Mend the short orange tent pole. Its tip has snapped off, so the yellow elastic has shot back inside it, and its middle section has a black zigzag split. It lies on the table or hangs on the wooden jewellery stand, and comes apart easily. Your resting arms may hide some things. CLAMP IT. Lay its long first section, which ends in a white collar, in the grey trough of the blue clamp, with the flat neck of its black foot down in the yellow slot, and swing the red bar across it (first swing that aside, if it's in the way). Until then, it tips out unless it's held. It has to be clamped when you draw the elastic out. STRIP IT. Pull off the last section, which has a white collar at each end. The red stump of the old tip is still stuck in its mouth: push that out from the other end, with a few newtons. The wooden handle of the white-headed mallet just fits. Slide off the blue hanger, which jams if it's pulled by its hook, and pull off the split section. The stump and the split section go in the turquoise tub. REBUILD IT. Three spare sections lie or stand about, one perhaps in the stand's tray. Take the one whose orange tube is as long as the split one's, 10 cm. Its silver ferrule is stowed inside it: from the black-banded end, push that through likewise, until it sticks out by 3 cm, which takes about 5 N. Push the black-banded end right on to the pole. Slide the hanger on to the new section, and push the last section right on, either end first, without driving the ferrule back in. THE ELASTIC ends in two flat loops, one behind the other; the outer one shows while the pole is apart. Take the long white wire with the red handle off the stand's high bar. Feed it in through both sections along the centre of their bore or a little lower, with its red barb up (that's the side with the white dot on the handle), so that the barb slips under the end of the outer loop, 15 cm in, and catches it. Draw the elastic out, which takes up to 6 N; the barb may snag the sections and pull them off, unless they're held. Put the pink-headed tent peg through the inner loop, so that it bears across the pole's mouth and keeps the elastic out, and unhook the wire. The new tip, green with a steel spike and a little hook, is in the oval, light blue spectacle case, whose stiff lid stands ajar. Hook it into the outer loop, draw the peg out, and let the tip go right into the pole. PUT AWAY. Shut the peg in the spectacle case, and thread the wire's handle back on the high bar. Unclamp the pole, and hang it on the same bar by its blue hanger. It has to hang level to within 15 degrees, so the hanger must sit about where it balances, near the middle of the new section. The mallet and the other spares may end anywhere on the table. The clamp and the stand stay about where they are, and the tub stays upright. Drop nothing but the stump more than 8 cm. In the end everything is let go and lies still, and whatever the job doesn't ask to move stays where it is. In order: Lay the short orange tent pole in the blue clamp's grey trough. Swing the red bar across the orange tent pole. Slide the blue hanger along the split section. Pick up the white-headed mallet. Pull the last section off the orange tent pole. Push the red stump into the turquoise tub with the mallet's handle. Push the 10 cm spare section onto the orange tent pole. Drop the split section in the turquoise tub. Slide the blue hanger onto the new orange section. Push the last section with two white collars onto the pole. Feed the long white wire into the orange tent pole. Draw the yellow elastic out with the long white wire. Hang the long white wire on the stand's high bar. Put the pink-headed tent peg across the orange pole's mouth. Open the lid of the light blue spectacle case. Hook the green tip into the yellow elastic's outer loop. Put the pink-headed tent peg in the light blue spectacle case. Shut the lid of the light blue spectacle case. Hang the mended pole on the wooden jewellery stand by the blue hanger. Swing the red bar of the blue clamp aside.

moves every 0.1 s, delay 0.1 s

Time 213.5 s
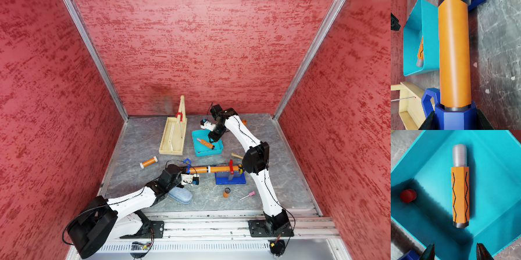C550 R529701393480598507555505583042 L489704345546556569501577436037

L504499500
L504497500
L504497501
L502498501
L502499500
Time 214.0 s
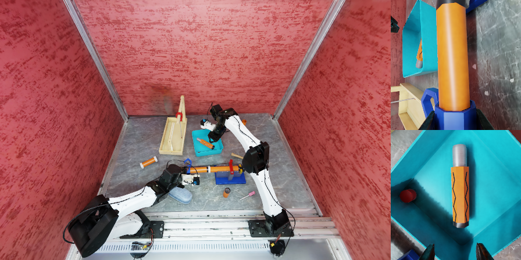C550 R529701393480598507555505583042 L490704345546556569500577437037

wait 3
L502498500500499500490
L503496500500497500490
L505496500500497500490
L504498500499497500490
L504499501499498499490
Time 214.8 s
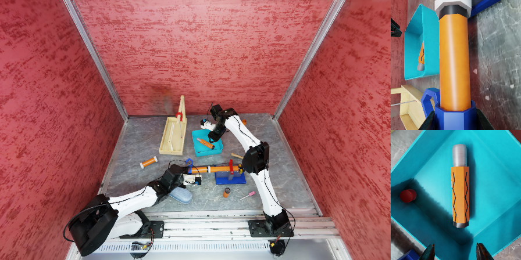C550 R529701393480598507555505583042 L492703345546556569501577437037

L505498501500499499490
L507497500500501498490
L508496500501502497490
L507495501501501497490
L509496501501501496490
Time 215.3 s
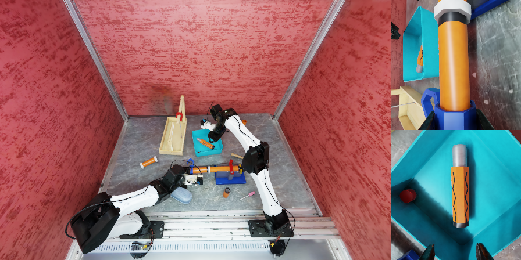C550 R529701393480598507555505583042 L494703345546556568501577436037

L511496501501501496490
L510495501501501496490
L510495501501499497490
L510494501501498497490
L510494501501497498490
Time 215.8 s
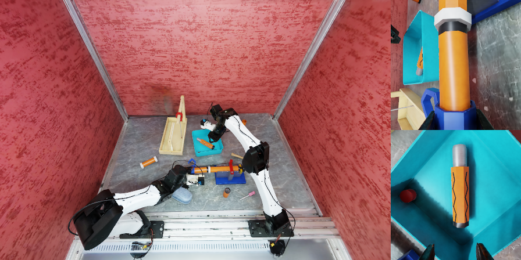C550 R529701393480598507555505583042 L496704345547556569502577436037

L511495501500497499490
L511495501500498500490
L510495501
L508496501500499501490
L509497500
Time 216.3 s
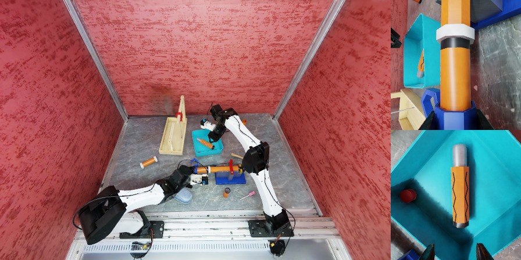C550 R529701393480598507555505583042 L500703345544556570502577436037

L508497500501501500490
L509497500501502499490
L509496500501503498490
L509496500501503498490
L510496500501504497490
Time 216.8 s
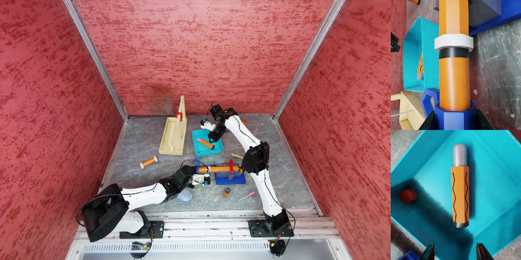C550 R529701393480598507555505583042 L502703345544557569501577436037

L512496500501504496490
L512495499501504496490
L513495499501503496490
L513495499500501496490
L513495499500501497490
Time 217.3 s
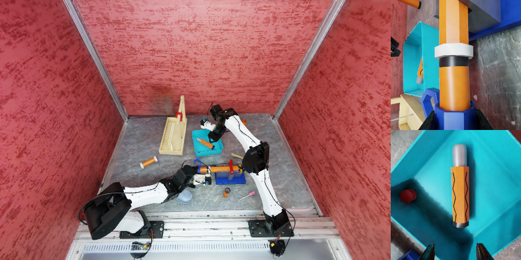C550 R529701393480598507555505583042 L504703345546556569501577437037

L513495499
L513495499500500498490
L512495499
L509498500500499499490
L504502500500499500490
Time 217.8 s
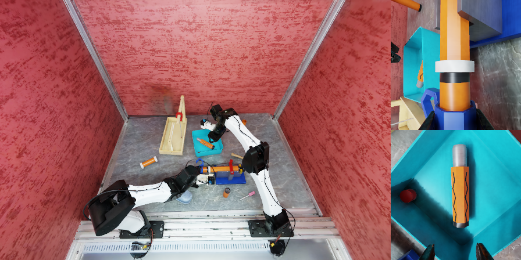C550 R529701393480598507555505583042 L507703345546556569502577437037

L502503500500499501490
L501503500
L501502500
L500502500
L500502499
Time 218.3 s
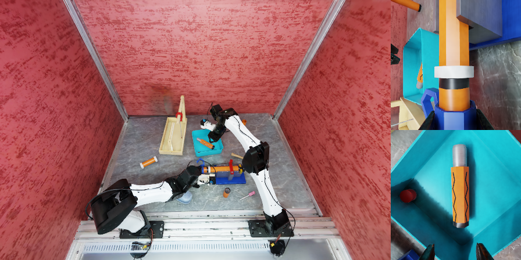C550 R529701393480598507555505583042 L508704345545556570502577437037

L500502499
L500502499
L500502499
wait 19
R504494487502495504500 L499501500500500500522
R508487475504490508500 L499501500500500500522
R508481472505489509500 L499501500500500500520
R504466481512487514500 L495494494
R502466483514485517500 L491488488
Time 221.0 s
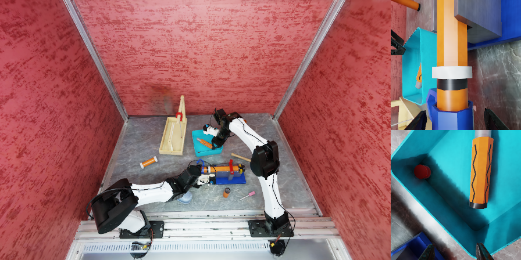C550 R533698383474597504548509587042 L508704345545557569501577436058

R503477479510485514500 L489485486
R503479477509484514500 L483479487500498500494
R503478475510483515500 L477480489498496501494
R503481474508485513500 L475485490498496503500
R503479474508485513500 L467488492496494505500
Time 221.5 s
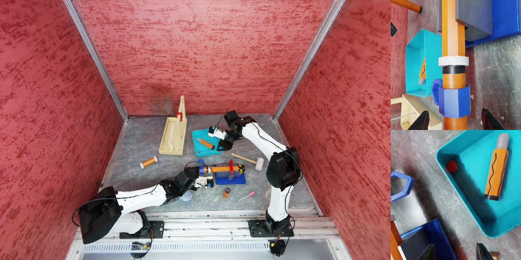C550 R538691371459591505532509594042 L504698339545557568501576435053

R502478475509485514500 L459490494494493507500
R504481471507484514500 L452490495492491509500
R506480466507483514500 L449491502491490509500
R506477464508482515500 L450494506489491509500
R505481465506484513500 L457498507489493509500
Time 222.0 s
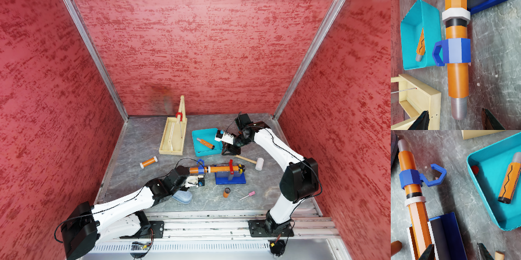C550 R541684361445583505516504599042 L488695338532567567502570429053

R505481465505484513500 L460503508487495508500
R505483464504484513500 L463503511487496506500
R507485461504484513500 L462504515487496505500
R504489470502487510500 L463504514486497503500
R500493480501491507500 L464503511485498501500
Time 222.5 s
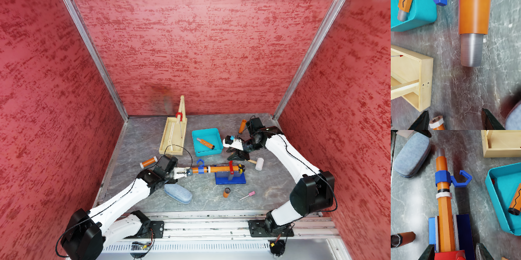C550 R545677350434575501500498600042 L470698344517580557507557418053

R497498488499494504500 L464501510486498499500
R498501492499497503500 L464500507486498496500
R499501493498498502500 L463500504486497494500
R499501494498498502500 L465499503487498493500
R499501495 L466496500489497491500
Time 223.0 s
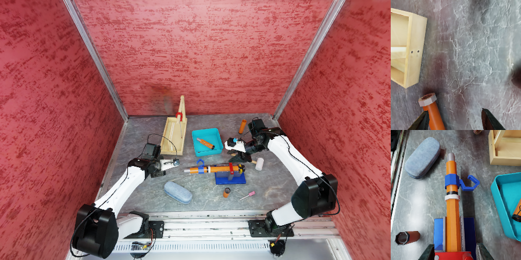C550 R544676348432573499495497600042 L452699349513589543520540411053

R499501496 L466495498489497489500
R500501498 L469494496491497488500
L469494497492497486500
L469494496493496484500
L476493497495497485500
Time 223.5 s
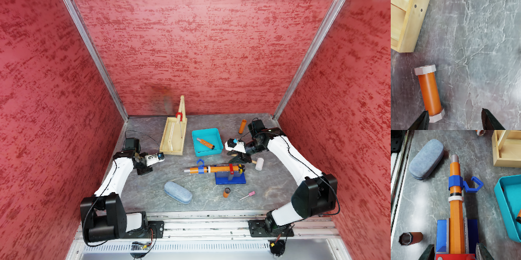C550 R544676347431572497494499600042 L435700350519592534536526410053

L480498505496497483500
L485502511496498482500
L490504513497498483500
L493505513498498485500
L499503512499500487500
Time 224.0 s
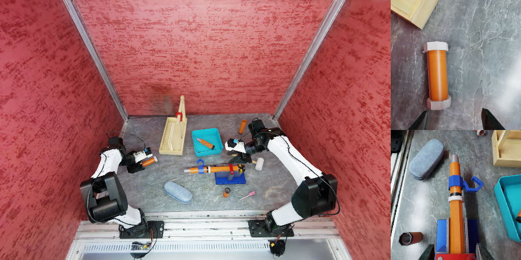C550 R544676347431572497494499600042 L425704354531590530547513413053

L499502513500500489500
L498503511500499490500
L499501509501499491500
L498499509501499492500
L498498509502499493500
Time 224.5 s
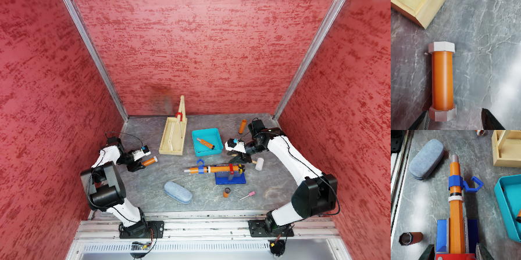C550 R544676347431572497494499600042 L424708358539588528549506413053

L498498509502499494500
L498499508501499494500
L498498508501499494500
L498497506501499494500
L500495503502500495500
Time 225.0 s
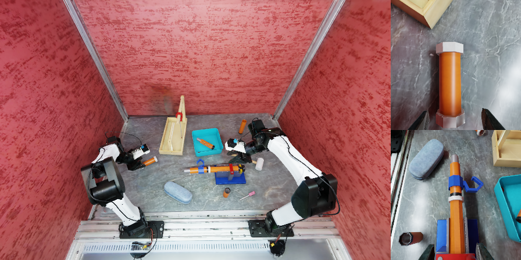C550 R544676347431572497494499600042 L423710360541587528550503414053

L501494502502500496500
L501493501502500496500
L501494501502500496500
L501494501502500496500
L501494501501500497500
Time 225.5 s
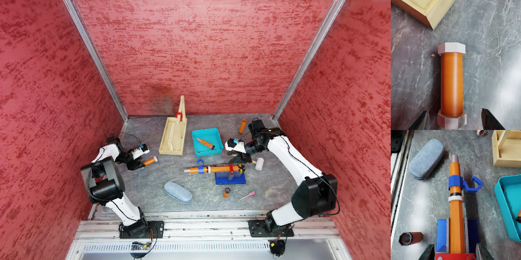C550 R544676347431572497494499600042 L423709360543586529551503414052

L501496500
L501498499
L501500497
L501501497
hold
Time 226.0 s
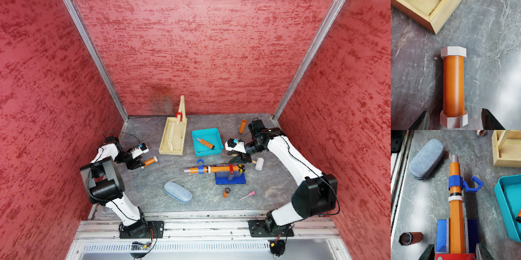C550 R544676347431572497494499600042 L423708361545585529551503414052

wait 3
L505510504500501500500
L510518507
L511519508500502500500
L513521507
L511518507
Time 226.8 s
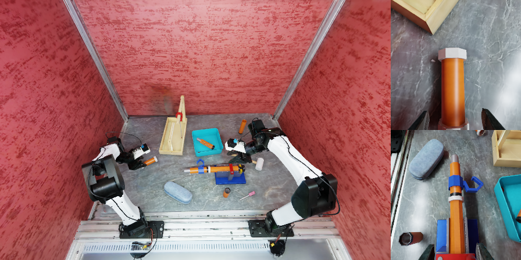C550 R544676347431572497494499600042 L425712362545585528549502413052

L509517507
L507514506
L507513505
L507512503
L508513503
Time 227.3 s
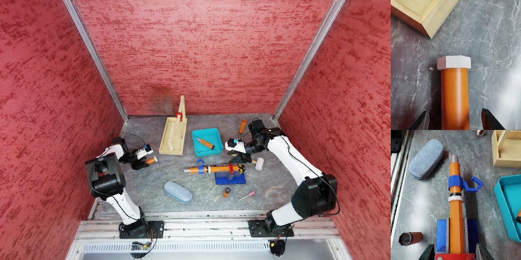C550 R544676347431572497494498600042 L427716364545584529549503413052

L507513503
L507513503
L506511502
L505508501
L504507500
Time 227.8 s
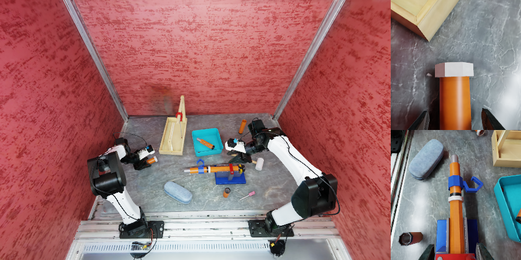C550 R544676347431572497494498600042 L429719365546584529549503413052

L503506499
L503506498
L503505499
L501503500
L500502500500500501460
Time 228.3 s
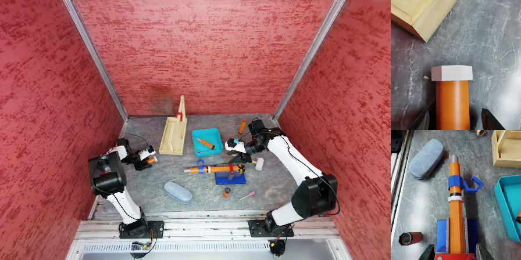C550 R544676347431572497494498600042 L430720365546584529549503413052

L499501499500500501460
L499500499500500501467
L499500499500500501473
L499500499500500501473
L499500499500500501473
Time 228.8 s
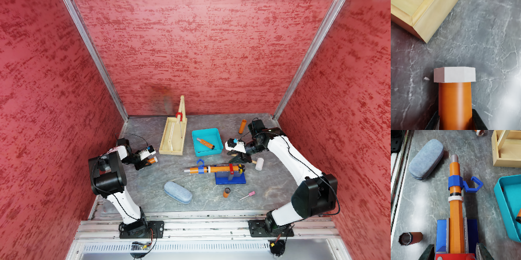C550 R544676347431572497494498600042 L430720365545584529549503413028

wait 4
L500486498
L501473498500501500490
L513468490500506500490
L525464486501511500490
L526469489503511499490
L530476485502513499490
L532483480501513498490
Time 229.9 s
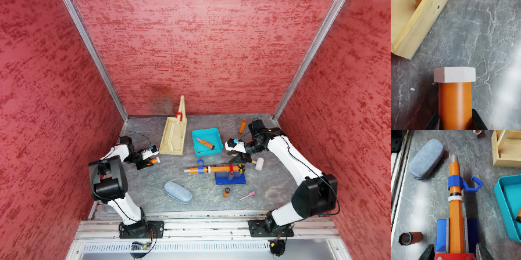C550 R544676347431572497494498600042 L437712361546585524541503409028

L536486475501515498490
L540484474501516498490
L539483476502516498490
L538483477502516497490
L536485477502515497490
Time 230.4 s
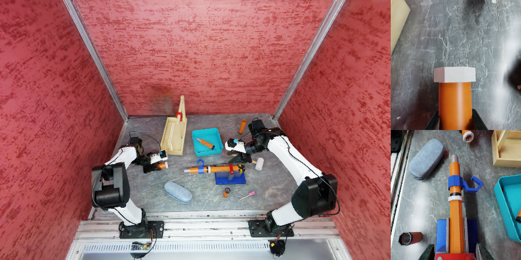C550 R544676347431572497494498600042 L452710352550586513521502402028

L533486479501514497490
L530486482501512497490
L525486486501510497490
L516488491501506497490
L514489494501504497490
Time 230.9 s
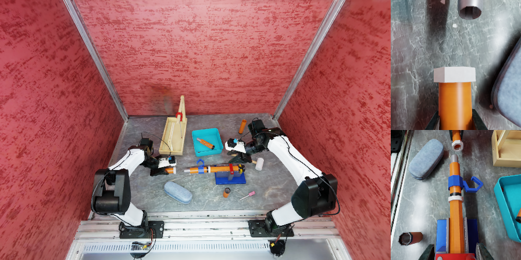C550 R544676347431572497494498600042 L462708345551586505506502400028

L514490495501502497490
L516490495501502497490
L514489498502502497490
L513489502502500497490
L512490503502500497490
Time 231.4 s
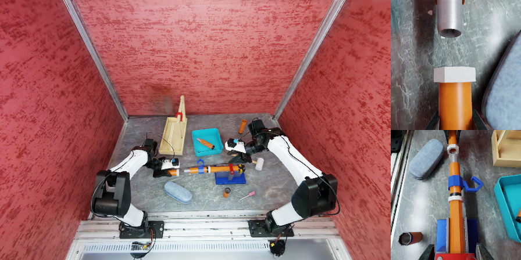C550 R544676347431572497494498600042 L466708343552586502502501400028

L513490504502499497490
L512490505503499497490
L508490505503499497490
L505490505503499497490
L504490504503499497490
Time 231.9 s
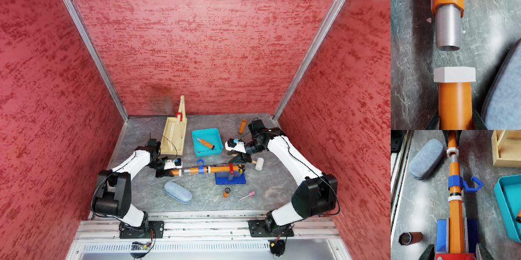C550 R544676347431572497494498600042 L469708343552586502502501400028

L504491504503499497490
L503490504503500497490
L503491504502500497490
L503494503
L503495502
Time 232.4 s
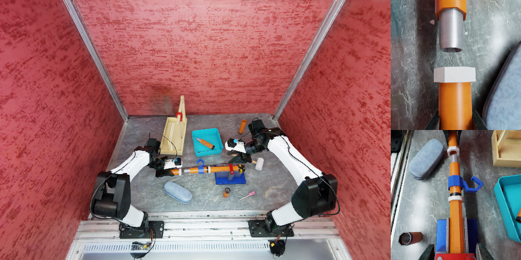C550 R544676347431572497494498600042 L469707343552585504503503400028

L503495502
L502495502
L502496502
L501498501
hold
